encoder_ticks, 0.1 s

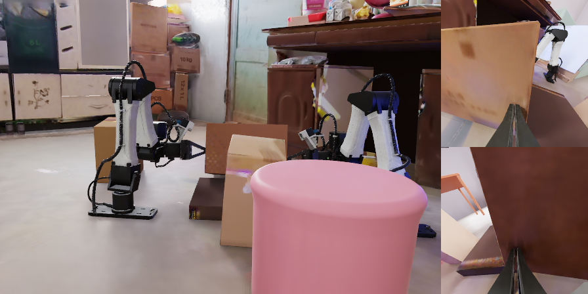R joints 21 114 40 70 -78 18, 278 -117 132, -15 99 -2, 92 14 -36, 4. L joints -11 95 21 70 66 -13, 274 191 150, 22 -97 -3, -93 -22 28, 2. Camera -1049 4 439, 98 10 -20, 10 -99 2
2284,3341,2499,2849,1161,2248,4,1925,3129,2284,2847,2802,1905,2

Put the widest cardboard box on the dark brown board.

2317,3298,2503,2890,1151,2251,3,1891,3088,2282,2882,2855,1903,5
